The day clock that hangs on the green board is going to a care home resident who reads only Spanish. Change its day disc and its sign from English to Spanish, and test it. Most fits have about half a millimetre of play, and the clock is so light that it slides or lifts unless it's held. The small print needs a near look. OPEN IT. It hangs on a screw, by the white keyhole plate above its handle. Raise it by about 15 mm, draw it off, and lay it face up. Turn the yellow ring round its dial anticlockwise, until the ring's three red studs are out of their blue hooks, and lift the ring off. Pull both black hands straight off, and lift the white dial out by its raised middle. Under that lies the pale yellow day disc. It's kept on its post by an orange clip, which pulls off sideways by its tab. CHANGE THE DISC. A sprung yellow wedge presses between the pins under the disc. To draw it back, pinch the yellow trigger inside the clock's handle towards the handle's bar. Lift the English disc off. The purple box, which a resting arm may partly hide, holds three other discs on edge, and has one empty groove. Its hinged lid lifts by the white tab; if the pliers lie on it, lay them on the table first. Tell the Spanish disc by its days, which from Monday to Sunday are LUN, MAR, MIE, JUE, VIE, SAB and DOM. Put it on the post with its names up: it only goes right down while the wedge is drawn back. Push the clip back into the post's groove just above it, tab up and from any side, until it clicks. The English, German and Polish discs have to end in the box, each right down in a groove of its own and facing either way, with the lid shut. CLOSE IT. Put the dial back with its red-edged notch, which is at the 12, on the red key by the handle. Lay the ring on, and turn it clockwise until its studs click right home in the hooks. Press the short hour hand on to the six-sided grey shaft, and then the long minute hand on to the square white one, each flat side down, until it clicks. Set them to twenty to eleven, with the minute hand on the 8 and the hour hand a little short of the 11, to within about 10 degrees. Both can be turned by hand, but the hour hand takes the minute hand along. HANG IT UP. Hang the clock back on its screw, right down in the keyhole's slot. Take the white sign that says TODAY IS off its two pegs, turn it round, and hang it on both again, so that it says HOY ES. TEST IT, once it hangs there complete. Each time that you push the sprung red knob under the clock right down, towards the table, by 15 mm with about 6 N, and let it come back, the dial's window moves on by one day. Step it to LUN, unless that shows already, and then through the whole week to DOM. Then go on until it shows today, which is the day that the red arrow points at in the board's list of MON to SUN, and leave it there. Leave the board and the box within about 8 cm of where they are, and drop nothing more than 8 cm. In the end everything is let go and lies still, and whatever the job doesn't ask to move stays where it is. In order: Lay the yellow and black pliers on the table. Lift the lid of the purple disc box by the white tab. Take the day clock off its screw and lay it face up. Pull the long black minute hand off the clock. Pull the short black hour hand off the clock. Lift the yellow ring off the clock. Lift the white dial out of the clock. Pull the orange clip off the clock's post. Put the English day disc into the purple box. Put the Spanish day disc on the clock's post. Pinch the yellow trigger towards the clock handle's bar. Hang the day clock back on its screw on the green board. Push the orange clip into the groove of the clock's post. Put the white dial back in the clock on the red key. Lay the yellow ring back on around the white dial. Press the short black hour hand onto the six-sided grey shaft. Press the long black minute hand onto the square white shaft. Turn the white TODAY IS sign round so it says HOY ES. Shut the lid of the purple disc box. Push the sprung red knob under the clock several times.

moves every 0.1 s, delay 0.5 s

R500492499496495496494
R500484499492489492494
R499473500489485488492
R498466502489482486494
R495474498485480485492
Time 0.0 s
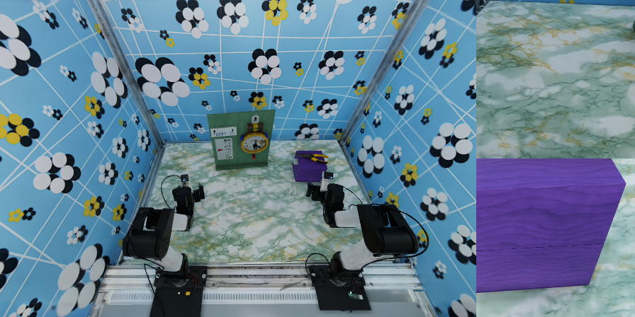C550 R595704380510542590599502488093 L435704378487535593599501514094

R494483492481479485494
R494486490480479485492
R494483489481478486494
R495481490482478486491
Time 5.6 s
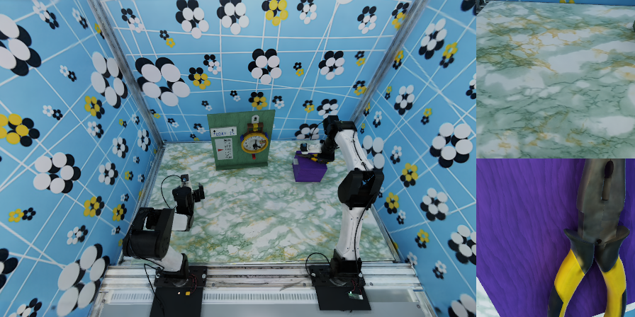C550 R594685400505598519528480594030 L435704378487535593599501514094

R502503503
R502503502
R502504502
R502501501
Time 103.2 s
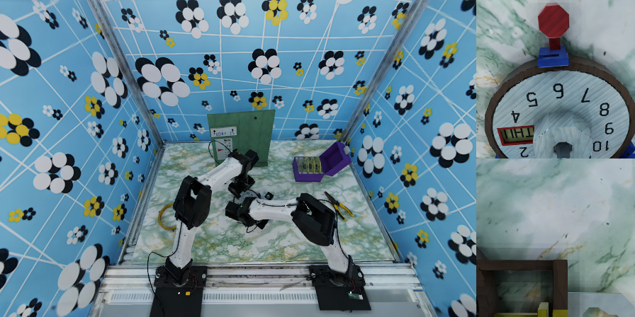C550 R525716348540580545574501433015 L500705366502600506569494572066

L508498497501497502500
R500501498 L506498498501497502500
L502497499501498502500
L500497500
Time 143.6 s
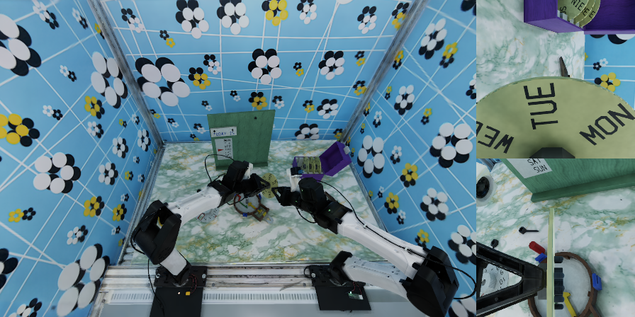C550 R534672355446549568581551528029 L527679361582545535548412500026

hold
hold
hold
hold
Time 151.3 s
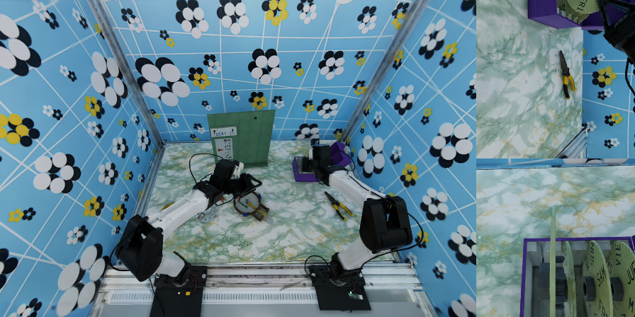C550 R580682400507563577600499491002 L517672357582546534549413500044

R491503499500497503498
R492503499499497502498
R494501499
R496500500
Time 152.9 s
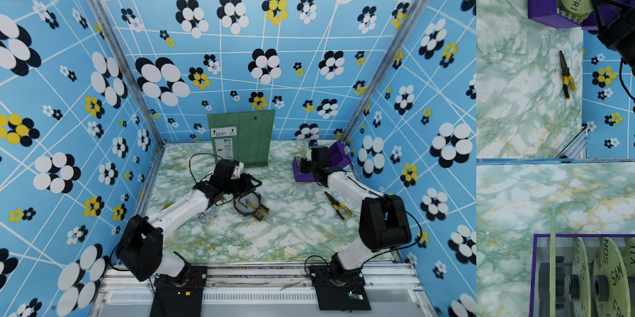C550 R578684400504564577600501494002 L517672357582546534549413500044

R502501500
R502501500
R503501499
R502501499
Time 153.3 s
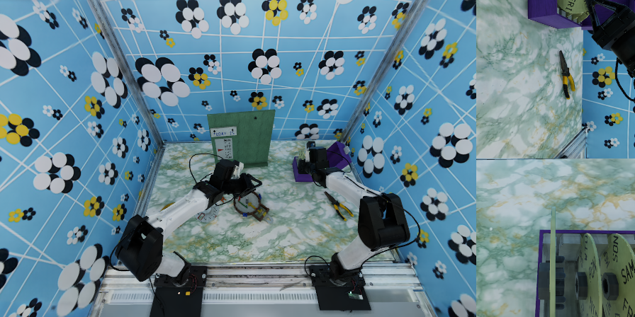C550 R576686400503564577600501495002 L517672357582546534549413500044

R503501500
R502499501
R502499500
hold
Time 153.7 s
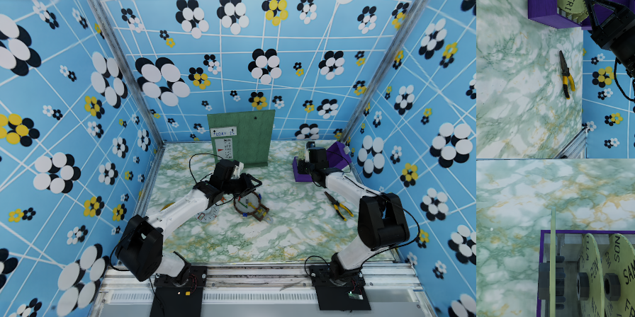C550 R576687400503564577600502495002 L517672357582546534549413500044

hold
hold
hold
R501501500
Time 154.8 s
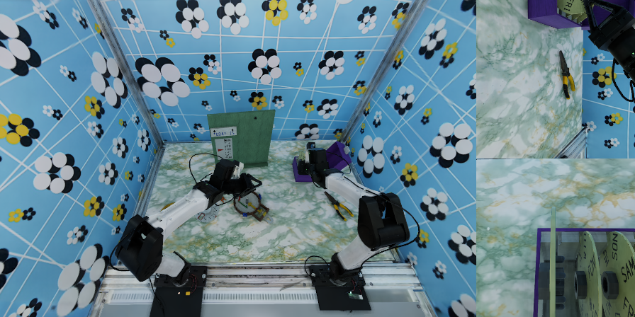C550 R577687400504564577600501494002 L517672357582546534549413500044

R499512500
R499511500
R499509500
R499507499
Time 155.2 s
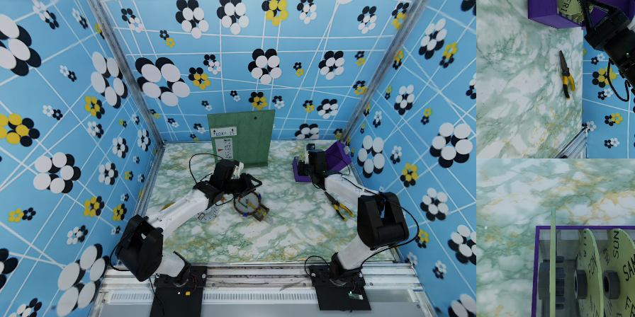C550 R577689400504563578600501494002 L517672357582546534549413500044

R498505500
R498504500
R498504500
R498503500
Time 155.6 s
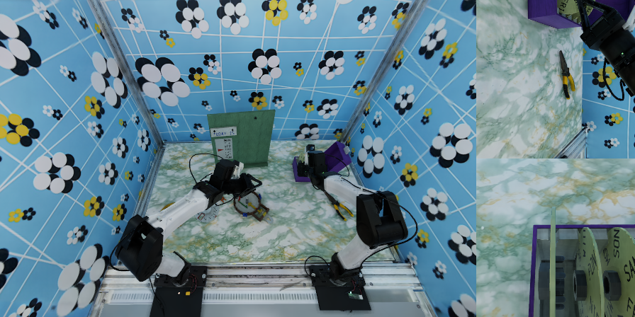C550 R577691400505562578600501493002 L517672357582546534549413500044

R498502500
hold
hold
R499507500
R499511500
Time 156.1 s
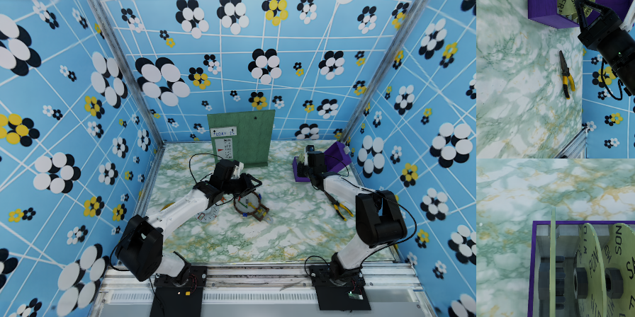C550 R577692400505563577600500493002 L517672357582546534549413500044

R500514500
R500513500
R500510499
R500509499
R500509499
R500510499
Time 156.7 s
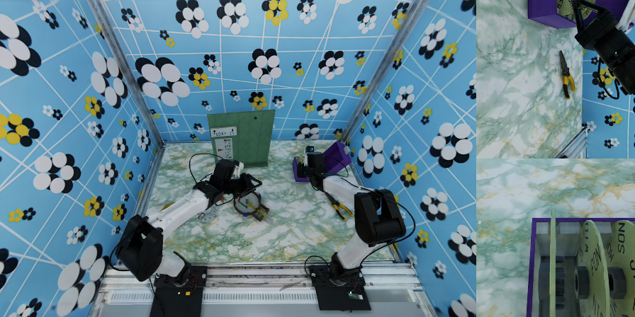C550 R577694401504563577600501494002 L517672357582546534549413500044

R500510499
R500506499
R500504499
R500502499
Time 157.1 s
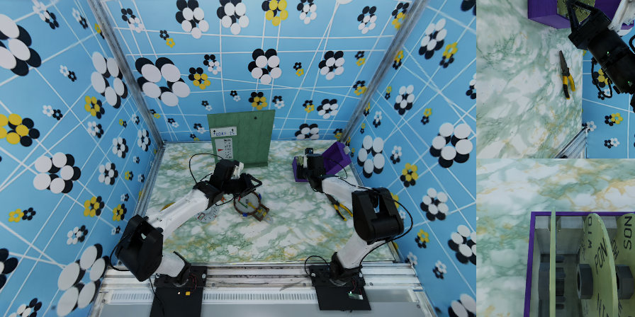C550 R577697401504563578600501494002 L517672357582546534549413500044

hold
hold
hold
hold
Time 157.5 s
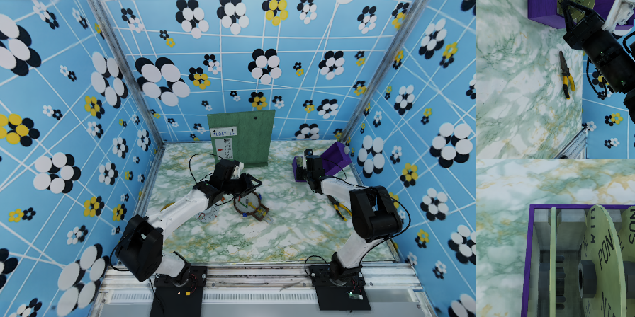C550 R577699401504563577600501494002 L517672357582546534549413500044

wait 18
R500501499500500500518
R500501499500500500518
R500500499500500500514
R500496502
R500496502
R500496502
R500487491
R500479481
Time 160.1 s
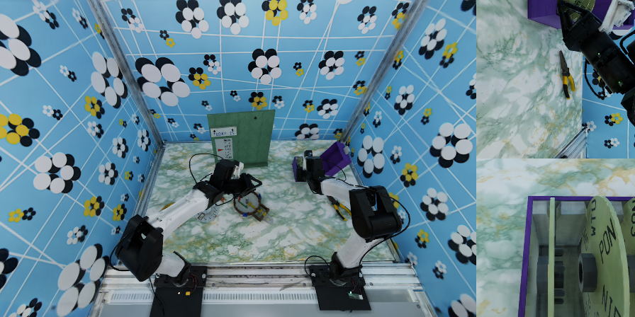C550 R577701400504564577600501494018 L517672357582546534549413500044

R513478479
R526479483
R535486491
R537494494
R529495495
R514493497501496499500
R510491498502496499500
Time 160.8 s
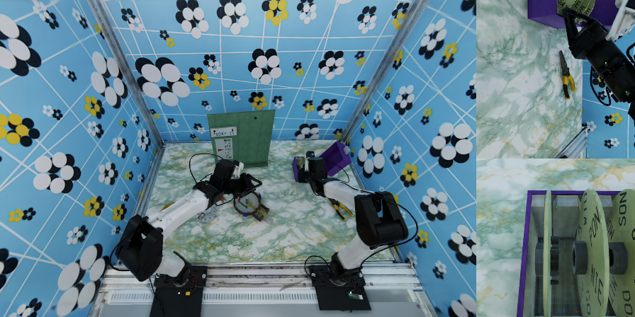C550 R579697396503564577600501494019 L517672357582546534549413500044

R510490498502497499500
R513490498502498499500
R513490498502498499500
R510490498503498500500
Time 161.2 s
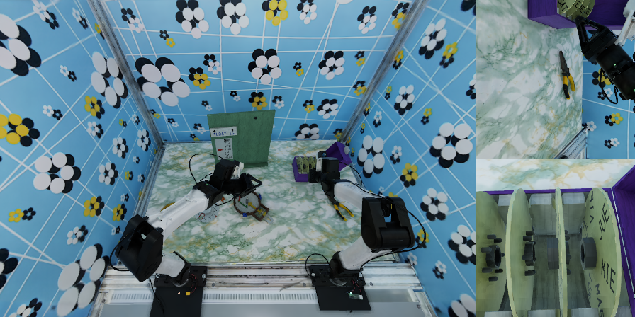C550 R591697394506565576600502491019 L517672357582546534549413500044

R508489499503498500500
R508489499503498499500
R508489499503498499500
R506489500503498499500
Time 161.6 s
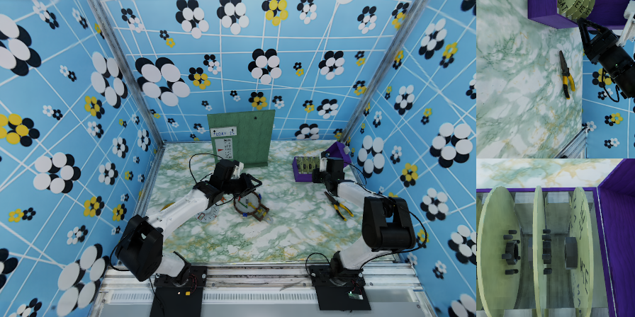C550 R594697394505565576600501492019 L517672357582546534549413500044

R504489500503498499500
R501489500503498499500
R500489500503499500500
R500489500
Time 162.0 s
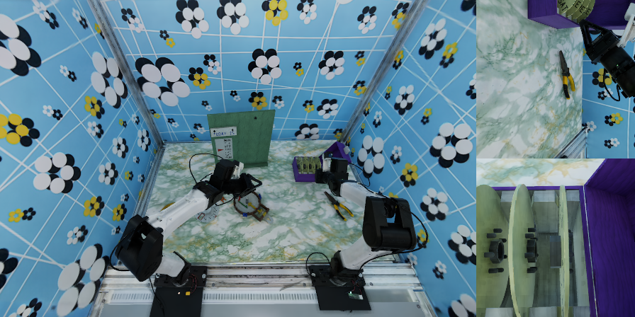C550 R598697394505565576600502493019 L517672357582546534549413500044

R501489500
R501490500
R501494500
R500498500
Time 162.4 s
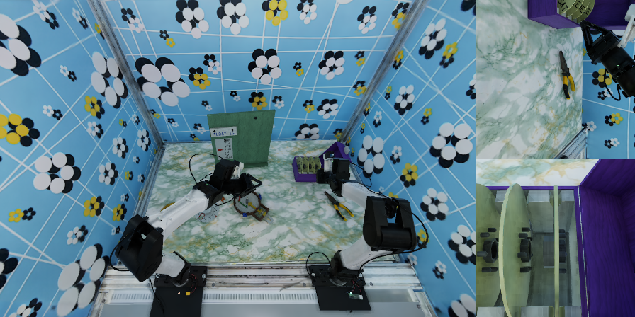C550 R599697394504565576600501493019 L517672357582546534549413500044

hold
hold
R500504505
R501507509
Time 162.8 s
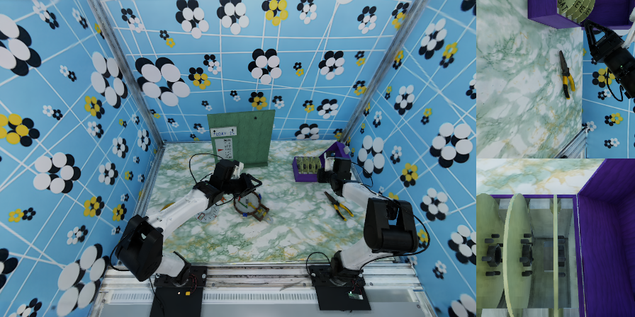C550 R599695394504563577600502494019 L517672357582546534549413500044

R501509512
R501509512
R501505514
R501500516
R501500518503500499500
R501501518
R501501518
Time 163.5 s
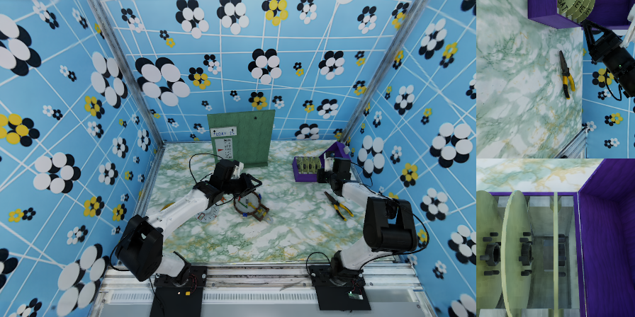C550 R599697394504564576600502494019 L517672357582546534549413500044

R501500516
R501498514503500499500
R500496512503500499500
R500496512
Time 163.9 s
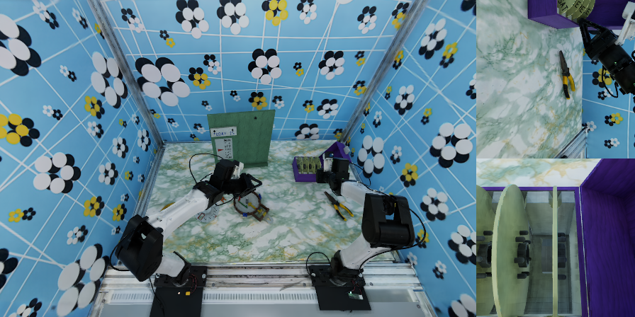C550 R599699396503565576600502494019 L517672357582546534549413500044

R500496511
R500497511
R501498509
R501499505
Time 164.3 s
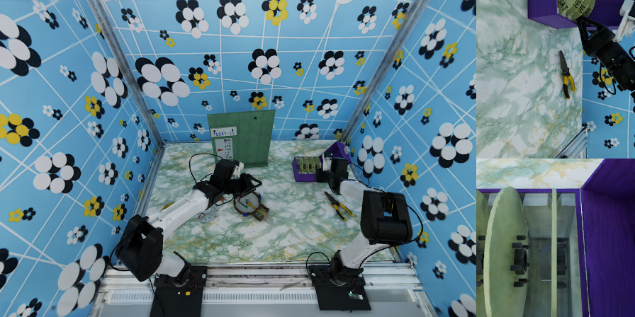C550 R600700397503565576600502494019 L517672357582546534549413500044

R501499502
hold
hold
hold
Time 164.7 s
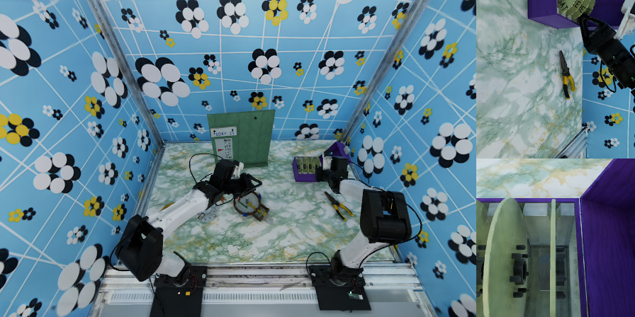C550 R600699399504564577600501494019 L517672357582546534549413500044

R500500500500500500480
R500500500500500500480
R500500500500501500494
hold
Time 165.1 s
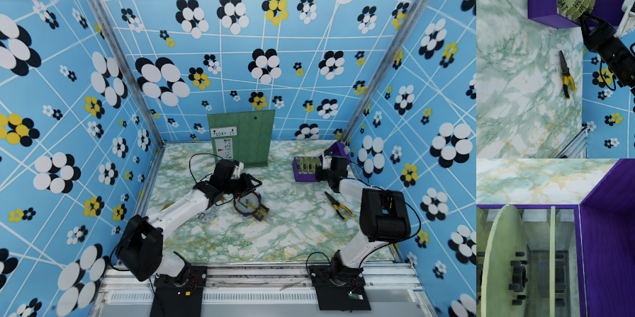C550 R600699400504563577600501494019 L517672357582546534549413500044

hold
hold
R500489499
R500476499
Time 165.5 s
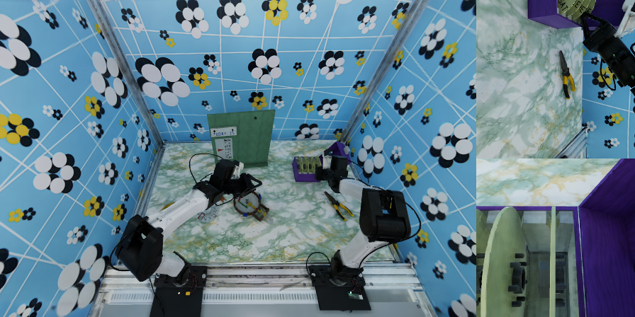C550 R600699400504563578600501494002 L517672357582546534549413500044

R500453499
R500432498
R500416497
R500414494
R487444480497498503498
R475474469493496506498
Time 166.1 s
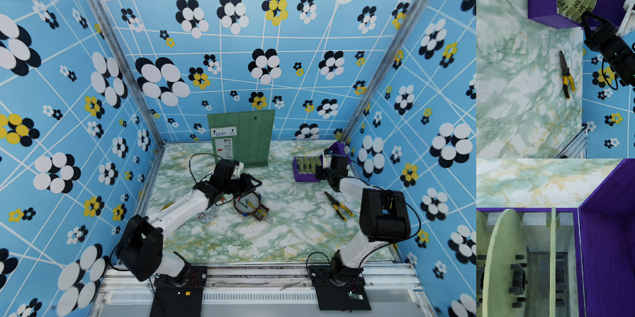C550 R600698400504564577600501494002 L517672357582546534549413500044

R470495465491495508498
R465500465493494509498
R463499466495494511498
R459500464497493512498
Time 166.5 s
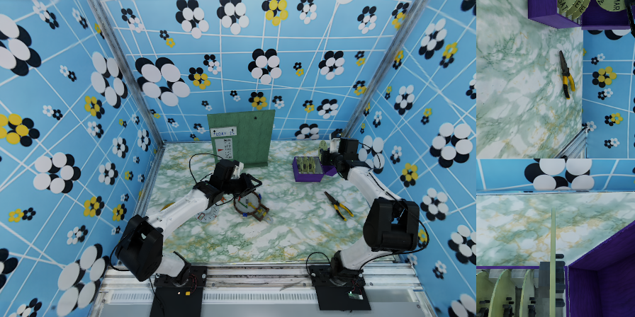C550 R600670404505558581600501494002 L517672357582546534549413500044

R467501470497494510498
R467503471497494511498
R466504471497494511498
R460506467497493512498
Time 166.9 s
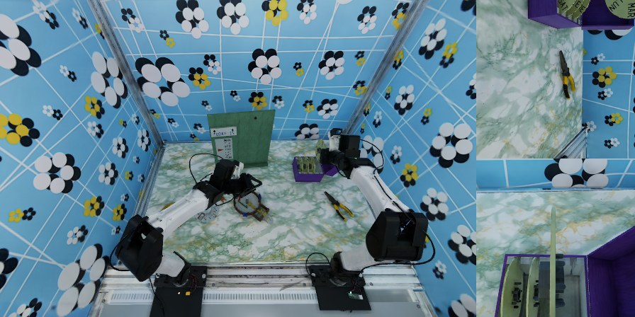C550 R594664398500561579600504497002 L517672357582546534549413500044

R468504472497495510498
R469505473498495510498
R467507472498495511498
R461510468498493512498
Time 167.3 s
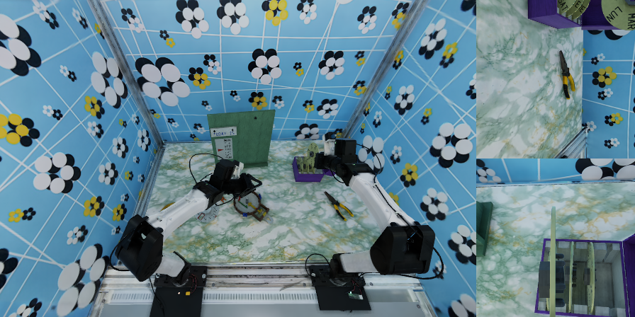C550 R583663391491561579599512503002 L517672357582546534549413500044

R470504476499495510498
R471501478501495511498
R469503478501495511498
R462507473500494512498
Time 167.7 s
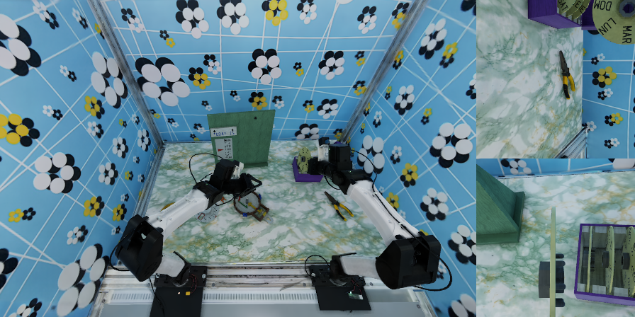C550 R572664383480561577598520509002 L517672357582546534549413500044

R470504479500495510498
R472503480501496511498
R471503479502497511498
R466505475501496511498
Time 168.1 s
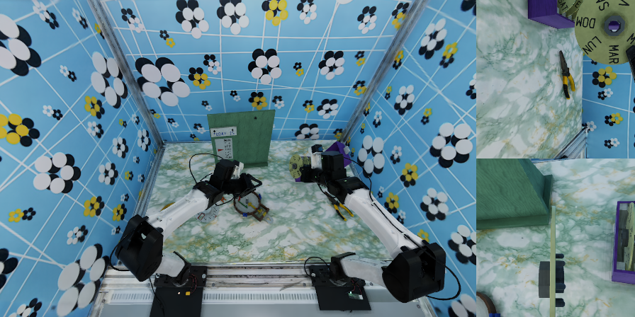C550 R563666376473561575595527513002 L517672357582546534549413500044

R472502481501497510498
R479500486502499509498
R483500488502500508498
R484501487502499508498
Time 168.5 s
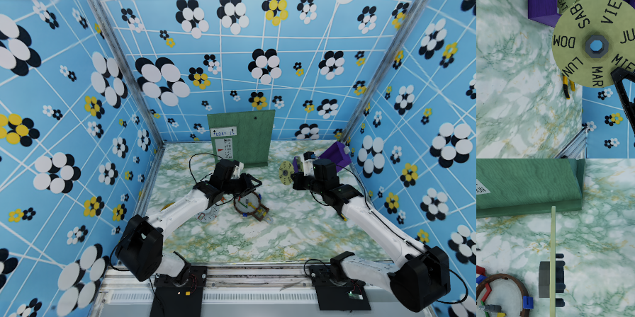C550 R552669368461559571591536520002 L517672357582546534549413500044

R486500489502499507498
R490500492502500506498
R491499493502500505498
R493499494502500505498
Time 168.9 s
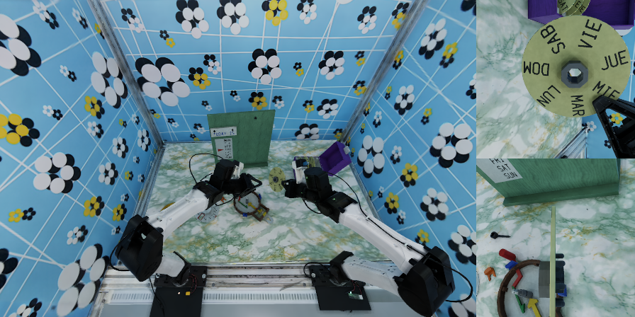C550 R542671362453556568587543525002 L517672357582546534549413500044

R494499494502500505498
R495499494501500504498
R494499493501500504498
R496499494501500503498
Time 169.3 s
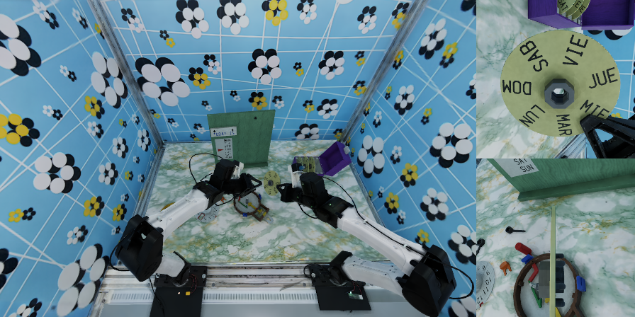C550 R537672358449553567584547527002 L517672357582546534549413500044

R499499496502500503498
R501500498
R502500498
R502499498
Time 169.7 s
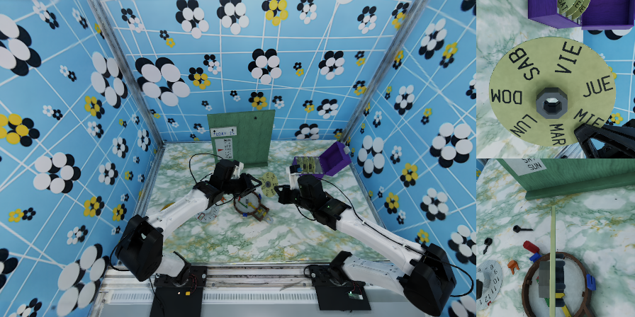C550 R534672357447552567583549527002 L517672357582546534549413500044

R502499498
R502499498
hold
hold
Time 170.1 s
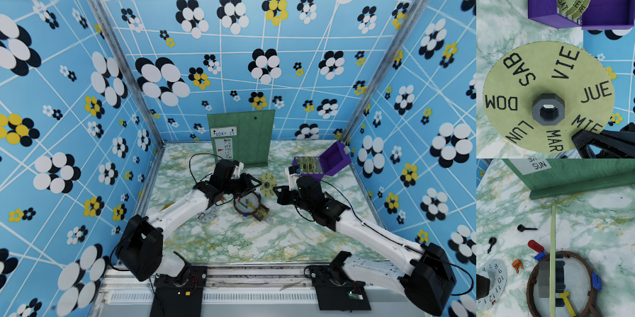C550 R533672356446551567582550528002 L517672357582546534549413500044

hold
hold
hold
L508505504
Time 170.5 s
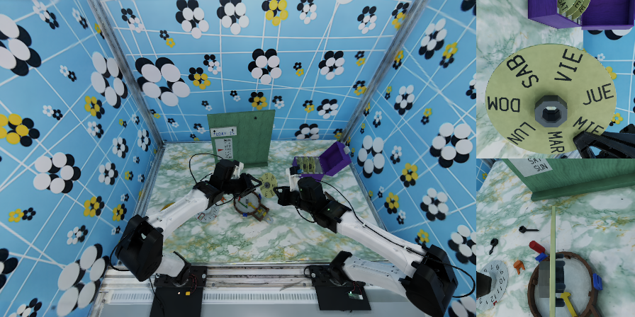C550 R534672355446550568581551528002 L517672357582546534549413500044

L514509508501500501500
L518511510
L518505510
L517496510504499499500
L516490511505498497500
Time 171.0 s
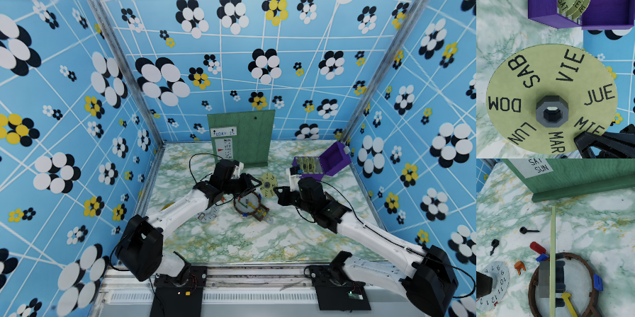C550 R534672355445549568581551528002 L517672357582546534549413500044

L515490510504498497500
L511490508504499497500
L511491507503499498500
L512491507503499498500
